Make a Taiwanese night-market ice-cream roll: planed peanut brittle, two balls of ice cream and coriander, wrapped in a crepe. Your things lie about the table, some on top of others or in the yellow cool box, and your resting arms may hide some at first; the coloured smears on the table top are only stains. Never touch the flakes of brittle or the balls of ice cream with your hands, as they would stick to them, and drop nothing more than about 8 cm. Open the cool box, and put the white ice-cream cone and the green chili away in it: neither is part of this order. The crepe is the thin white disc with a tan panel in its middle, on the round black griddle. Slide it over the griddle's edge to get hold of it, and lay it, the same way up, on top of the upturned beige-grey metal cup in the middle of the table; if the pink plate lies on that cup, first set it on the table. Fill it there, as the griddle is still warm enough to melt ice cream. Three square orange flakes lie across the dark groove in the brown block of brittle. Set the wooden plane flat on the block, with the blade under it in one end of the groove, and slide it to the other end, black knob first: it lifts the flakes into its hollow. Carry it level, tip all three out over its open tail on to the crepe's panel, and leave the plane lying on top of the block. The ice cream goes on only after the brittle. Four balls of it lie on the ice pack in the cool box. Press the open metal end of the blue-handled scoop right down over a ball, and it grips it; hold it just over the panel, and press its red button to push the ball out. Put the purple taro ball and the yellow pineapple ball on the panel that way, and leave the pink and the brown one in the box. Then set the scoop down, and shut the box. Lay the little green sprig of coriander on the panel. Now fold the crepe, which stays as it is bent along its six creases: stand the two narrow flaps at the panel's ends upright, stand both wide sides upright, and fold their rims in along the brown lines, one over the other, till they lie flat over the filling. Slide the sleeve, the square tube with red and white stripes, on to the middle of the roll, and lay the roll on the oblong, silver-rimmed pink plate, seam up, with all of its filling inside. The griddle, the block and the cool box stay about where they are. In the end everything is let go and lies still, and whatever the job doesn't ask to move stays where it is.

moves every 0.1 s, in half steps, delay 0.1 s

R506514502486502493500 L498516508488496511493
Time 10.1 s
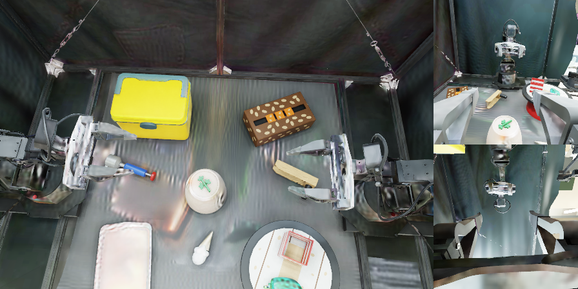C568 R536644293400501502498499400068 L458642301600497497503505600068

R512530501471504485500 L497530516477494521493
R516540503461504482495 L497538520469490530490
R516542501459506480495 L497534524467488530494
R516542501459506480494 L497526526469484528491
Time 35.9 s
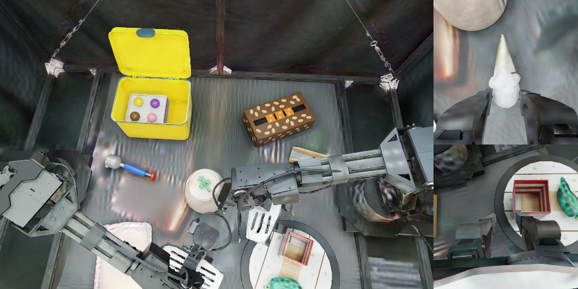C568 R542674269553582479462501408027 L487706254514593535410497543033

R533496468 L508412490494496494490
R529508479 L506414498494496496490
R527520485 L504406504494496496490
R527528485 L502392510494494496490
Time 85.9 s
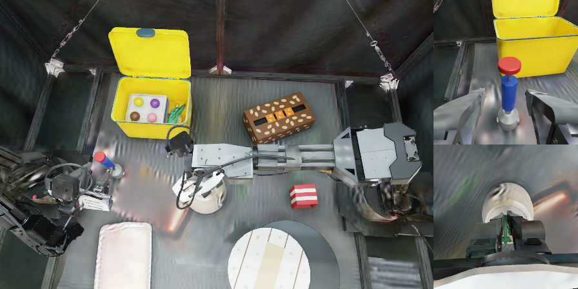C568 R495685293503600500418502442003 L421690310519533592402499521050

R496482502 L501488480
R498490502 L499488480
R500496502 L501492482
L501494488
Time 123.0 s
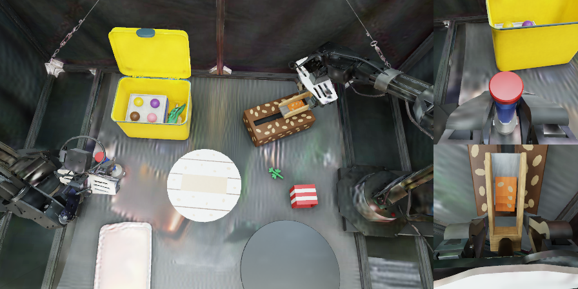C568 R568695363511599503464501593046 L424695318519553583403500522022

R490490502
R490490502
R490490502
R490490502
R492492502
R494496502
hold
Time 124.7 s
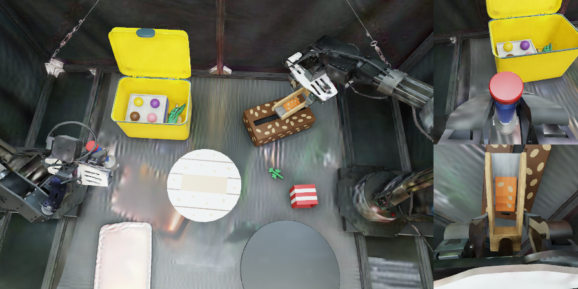C568 R561684359510599506446500584046 L424679320519553583403499523022

R467486478500470500490 L517434523
R465488478500468500490 L519434529
R461490476500466500490 L526430535
R465492478500472502490 L524438533
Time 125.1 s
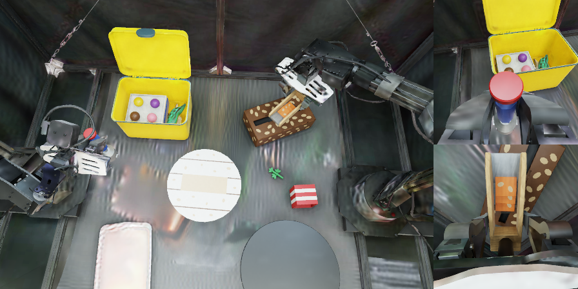C568 R555682355509599508432500573046 L426669324519553583403498523022

R463494476500470500490 L526440539500500496490
R461496474500466500490 L530438545
R465498476500470500490 L526444543
R463500474500470500490 L530446549500500494490
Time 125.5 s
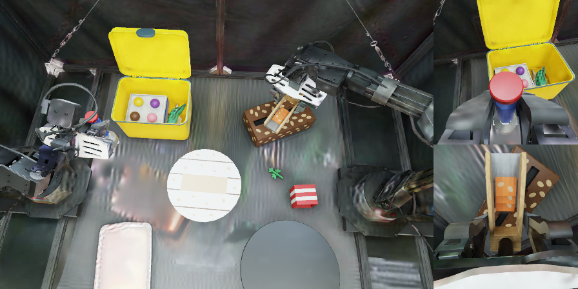C568 R548680350507599510419500559046 L430660331518553583403497523022

R459500474500466500490 L537446556
R465502478500470500490 L532454550500500494490
R461504476500470498490 L535460558502500494490
R459504474500466498490 L541464564
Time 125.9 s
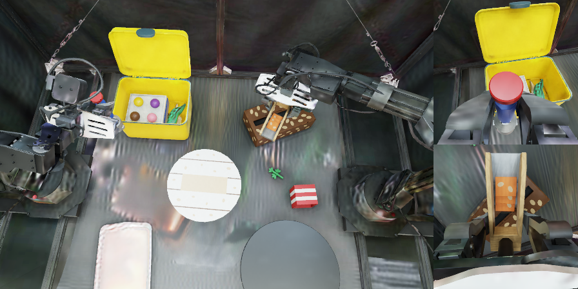C568 R542679346505599511410499543046 L434654339519554582403498523022

R463504478500470498490 L537468558
R463502476500470500490 L535478562
R461502474498468500490 L543484566
R465504478498472498490 L537484562
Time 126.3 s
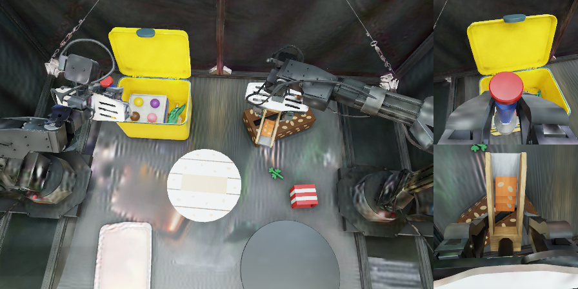C568 R536679342503599512403500526046 L439652349519554582403498524022

R461502474500470498490 L537492564
R459502472500466498490 L541500568
R463502476500470500490 L537498560
R463502476498470500490 L535500564
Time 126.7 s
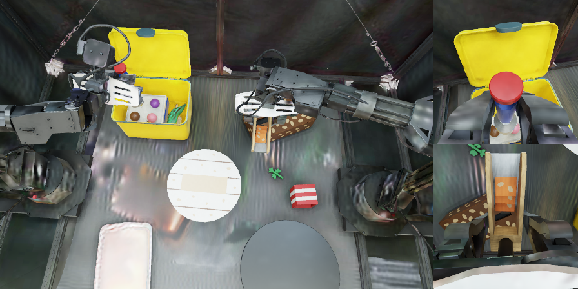C568 R529678337501599512400500507046 L445654359519554582403498523022

R459502474498466500490 L541504566502504496490
R463502476500470500490 L537502558502504496490
R457502470500468500490 L522490539504502496490
R450502466500462498490 L513482519504502496490
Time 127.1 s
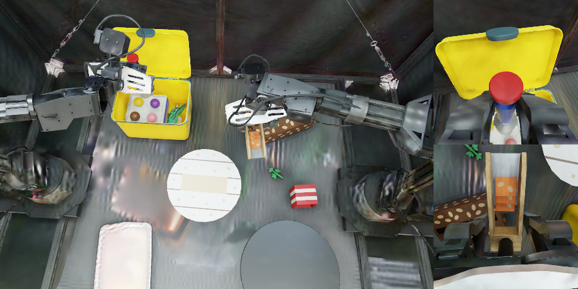C568 R523678332498599512401500489046 L449658368519555581403499524022

R446500463500456498490 L510478510504502496490
R444500461498454500490 L510476508504502496490
R442498461498454500490 L508478508504502496490
R442500461500456500490 L508478508504502496490
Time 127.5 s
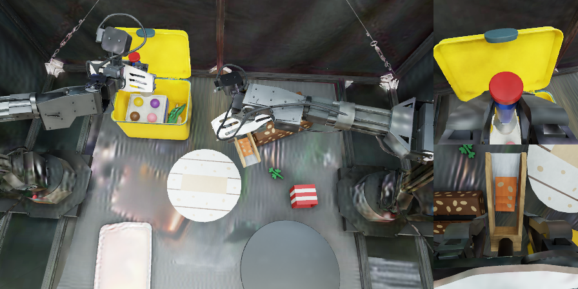C568 R514677326496599511407500463046 L450658369519555581403498524022

R442500459500456500490 L508478508504502496490
R444498459498454500490 L508478508504502496490
R444498459498454500490 L508478508504502496490
R442496461500456500490 L506478508504502496490
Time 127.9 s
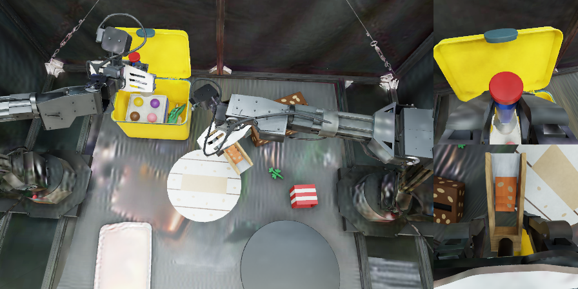C568 R504677319493599510421501439046 L450658369519555581403499524022

R442496459500456500490 L506478508504502496490
R442496457498454500490 L504482506
R444496457498454500490 L504482506
R444496459498456502490 L504482506
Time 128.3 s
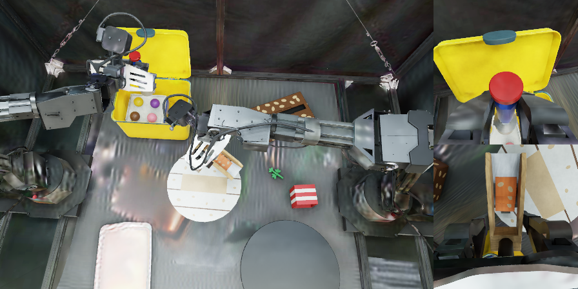C568 R495676313491599508441501419046 L451658369520554582403499525022

R444498459498456502490 L504482506
R442498457498456502490 L504482506
R446498459498458500490 L504482506
R452498464500464500490 L502484506
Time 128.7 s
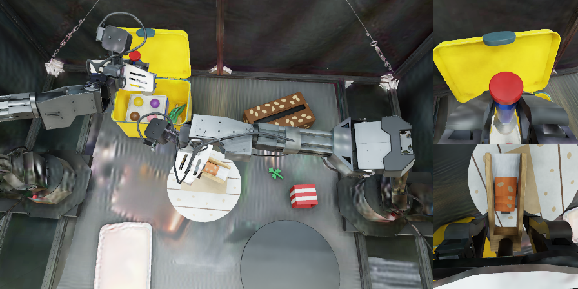C568 R486676306490599505465501406046 L451658369520554582403499525022

R462498470500470502490 L502486506
R477498481498482502490 L502486504
R481502483498486502490 L502486504
R481504485498486502490 L500488504
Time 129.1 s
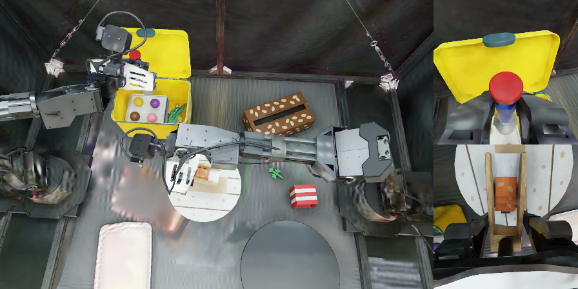C568 R480676302489599504480502402046 L451657370520554582403499525022

R481504485498486502490 L502488504
R483504485498488502490 L500488504
R485504485498490502490 L502488502
R483504487498490502490 L502488502
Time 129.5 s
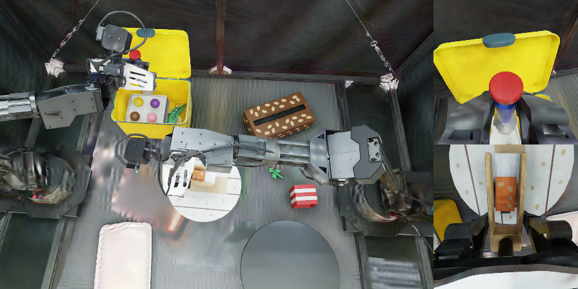C568 R478678300489599503486501401046 L451657370520554582403499525022

R483502485498488502490 L500488504
R487500489498492502490 L502488504
R494496490 L502488502
R496496494 L502488502
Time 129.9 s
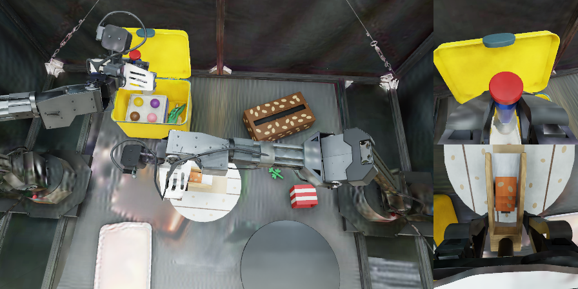C568 R476679299489599502491501400046 L451657370520554582403499525022

R498494494 L500488504
R498494494 L502488504
R498494494 L502488502
R498494494 L502488502
R498494494 L500488504
R498496494 L502488504
R498496498 L502488502
R500496498 L502488502
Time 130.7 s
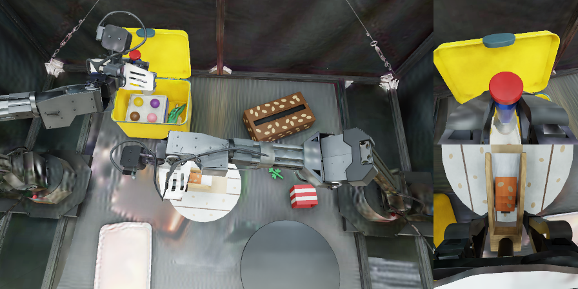C568 R475679298489599502491501400046 L451657370520554582403499525022

L500488504
L502488504
L502488502
L502488502
L500488504
L502488502
L502488502
L502488502
R498504500503500516490 L502488504
R498514498504500532490 L502488504
R500500496504500540490 L500490502
R506490498504500538490 L500490502
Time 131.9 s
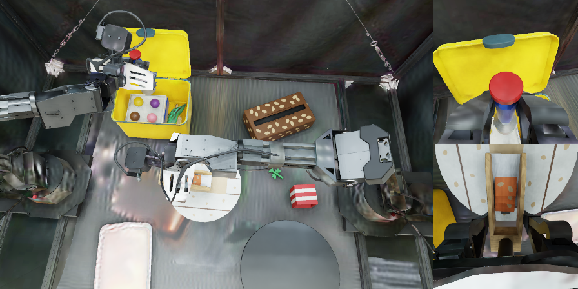C568 R475680298478597502492501400046 L451657370521554582403499525022

R510484500504502536490 L500492502
R510482500502502536490 L500492502
R512484499502502534490 L500492502
R514484499502500534490 L500492502
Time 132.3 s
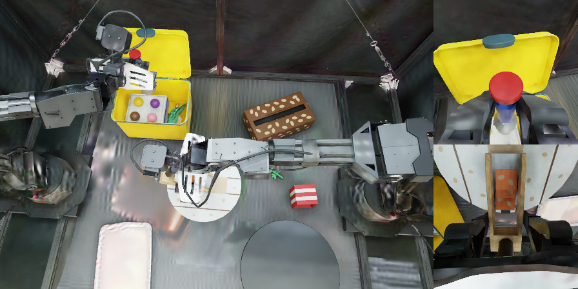C568 R477677298457590504492501400046 L451657370521554582403499525022

R514484499504502534490 L500492502
R514484499504502534490 L500492502
R508492498501500522490 L498494502
R502502498500500510490 L500496500
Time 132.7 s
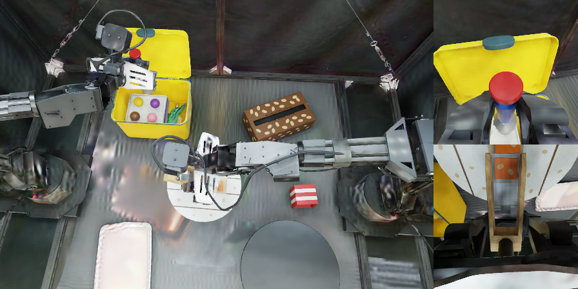C568 R479673297439579506492501400046 L451656370521553582403499525022

R500510500
R500512502
R498508500
R498510500
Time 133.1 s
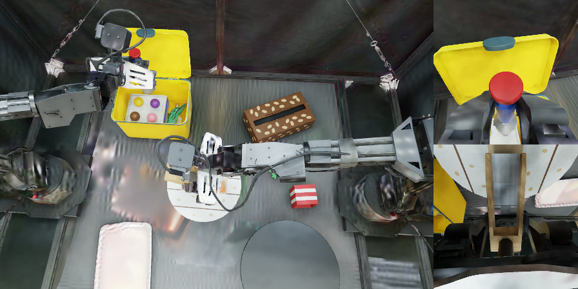C568 R480672297437578506492501400046 L451656370521553582403500525022

R490506500500500506490
R482502501501500512490
R474500503501502512490
R472502503498502508490
R470508503
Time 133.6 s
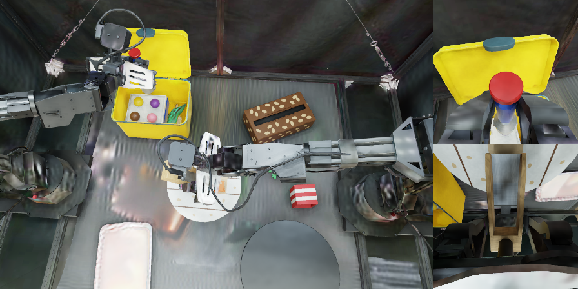C568 R477671297432573506492501400046 L451656370521553582403500525022

R466508504
R470512505
R470502505500500492490
R468494508499500488490
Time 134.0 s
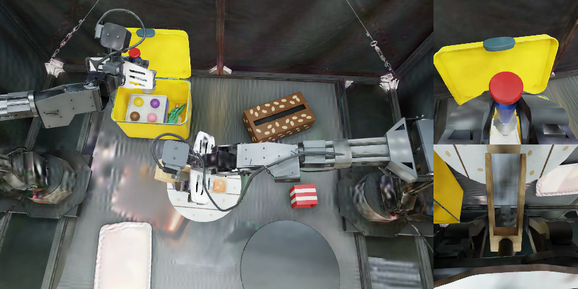C568 R473669297431573506492500400046 L451656370521553582403500525022

R476498507500502492490
R486508507
R490516506
R492516506
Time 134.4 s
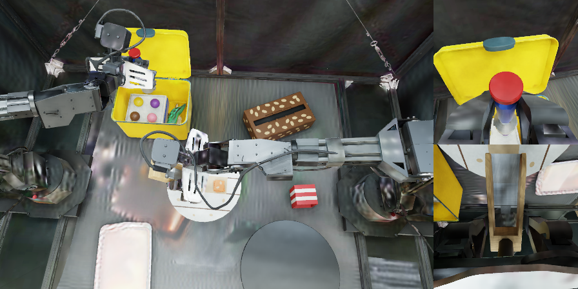C568 R471667297434575506492501400046 L451656370521553582403500525022

R492516506
R492516506
R492516506
R492516506
R492516506
R492516506
R492510504
R494506502
R498502502
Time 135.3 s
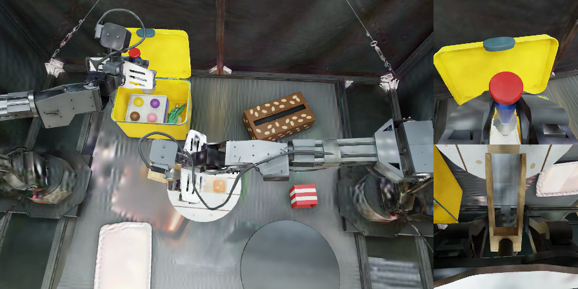C568 R470668297434575506492501400046 L451656370521553582403500525022

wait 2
R521492521500496494490 L500526500498500498490
R542484538500494490490 L500552502496498496490
R548476550500496490490 L498562502494500498490
R559486555498496490490 L496572502492500500490
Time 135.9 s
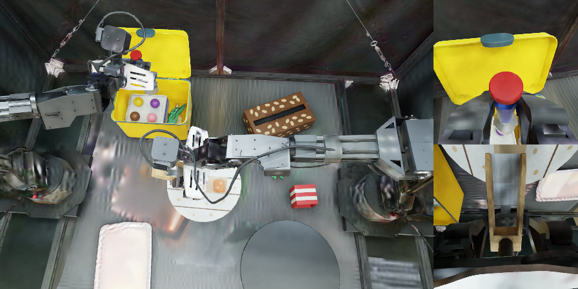C568 R473668300437578504495502400046 L452659370523553582403504525022

R565504553497492486490 L494574504492500500490
R569512557497490484490 L494578502492500502490
R571518559499492484490 L494566502494500504490
R571520557499492484490 L494554500
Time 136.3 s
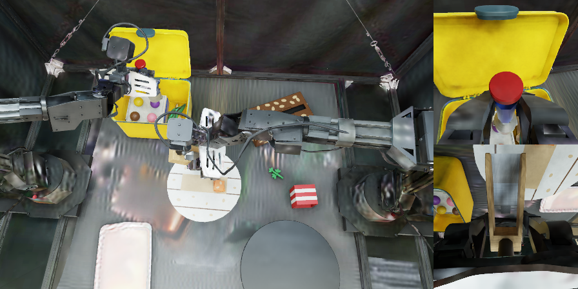C568 R483668310444583501501502400046 L453668370525555579403508525022

R571522553499490484490 L492548500
R571524553497490484490 L490544500
R571524553497492484490 L490544500
R571524553499492484490 L490544500
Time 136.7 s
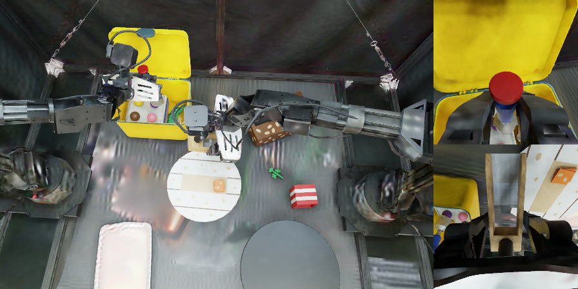C568 R494672319452587498508502400046 L453674370525556579404508525022

R573524553499490484490 L490544500
R571524553499490484490 L490544500
R571526551499492484490 L488550499498498506490
R571526551499492484490 L488542497496498506490
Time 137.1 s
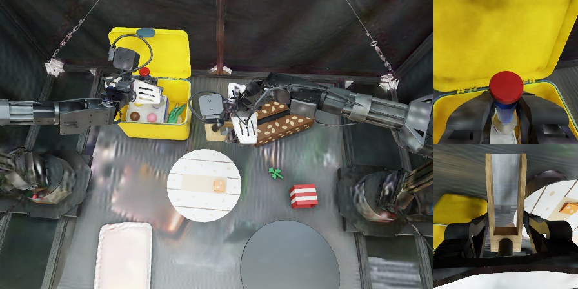C568 R505676329460592496515502401046 L453677371525555580404508525022

R573526551499490484490 L490528496498500506490
R572526549499490482490 L490522496
R572526549501490482490 L490520496
R573528551501490482490 L490520496
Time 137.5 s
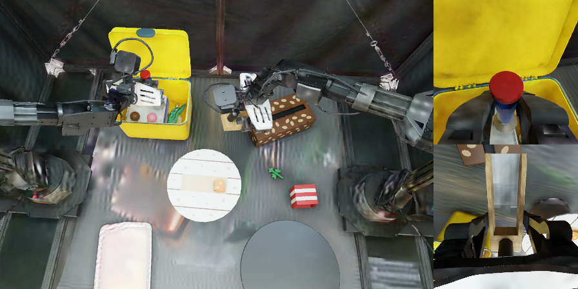C568 R516679339469595495522502402046 L453679371525555580403508525022

R573530551501490482490 L490520496498498506490
R573536551501490482490 L490520496498498506490
R572540549499492482490 L490518498
R572542549499492480490 L490518496
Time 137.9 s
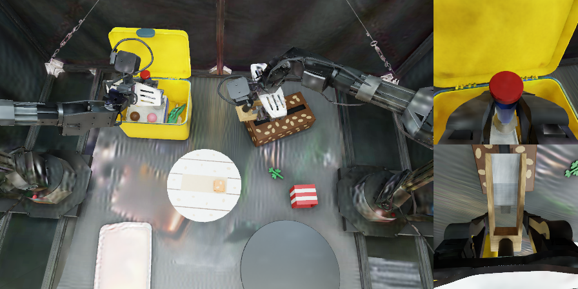C568 R527682348477597497529504404046 L453680371525555580403508525022

R570548545499492480490 L490518496
R562552537499490482490 L490518496
R553550529499492486490 L490518496
R545542524499494488490 L490518496
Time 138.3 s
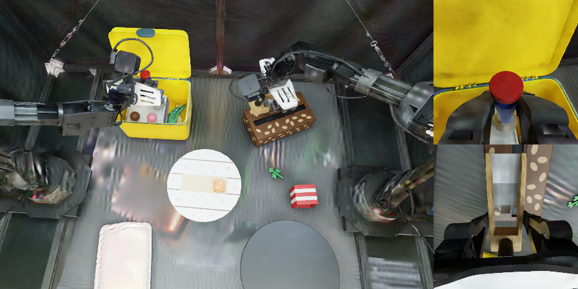C568 R537688357486599498535503406046 L453680371525555580403508525022

R535534514498496490490 L490518496
R524536505496498492490 L492514498
R516536499496500496490 L496510498
R514536497 L498506498
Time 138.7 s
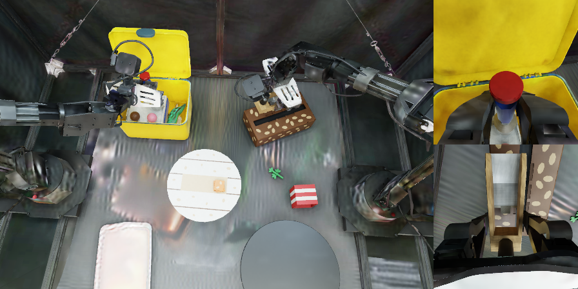C568 R540692360489599499537503407046 L452681371523556579403506524022

R514536495 L498504498
R514532495494500496490 L498504498
R512530493494500496490 L498504498
R512530493494500496490 L498504498
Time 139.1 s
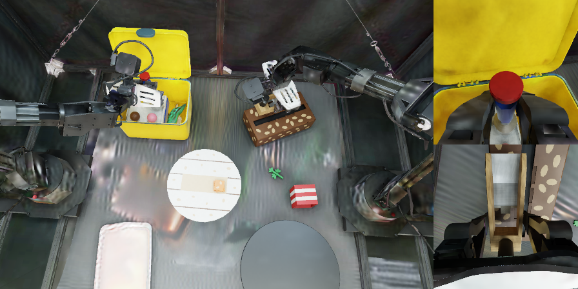C568 R541695360489599500537504407046 L452681371523556579403506524022

R512530493 L498504498
R512524493 L500504498
R512518493
R512516493
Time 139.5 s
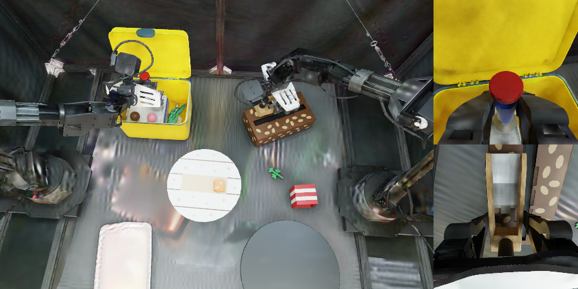C568 R541697360490599499537503407046 L452681371523556580403506524022

R512514493 L498504498
R512514493 L498504498
R512514493
R512514493
R510512494
R506506496
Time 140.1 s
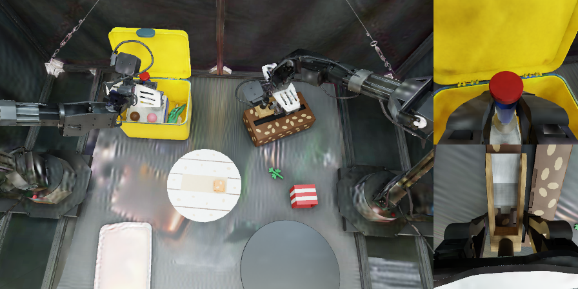C568 R542699360490600498537502407046 L452681371523556580403506524022

R502502498
R502502498
R502502498
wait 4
R502502498500500500519 L500472500
R502502498500500500519 L500440500
